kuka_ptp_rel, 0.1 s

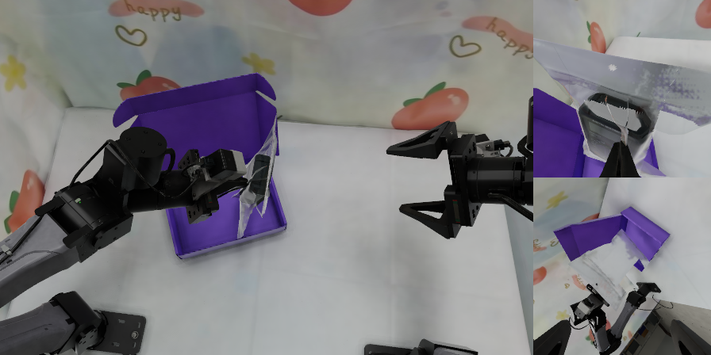R joints -4 80 89 -87 -50 47, 253 -193 292, 17 77 -61, -63 -39 -67, 92. L joints -35 67 46 -10 28 22, 254 45 206, 36 -81 -46, -93 -35 -11, 1. Camera 36 -23 786, 37 4 -93, 11 -99 0

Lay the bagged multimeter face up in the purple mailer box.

R: PTP_REL {A1 -0.21, A2 -0.69, A3 0.65, A4 0.25, A5 2.37, A6 -2.42}
L: PTP_REL {A1 0.56, A2 1.55, A3 2.41, A4 -4.92, A5 -1.45, A6 1.81}
L: GRIP(0.0)
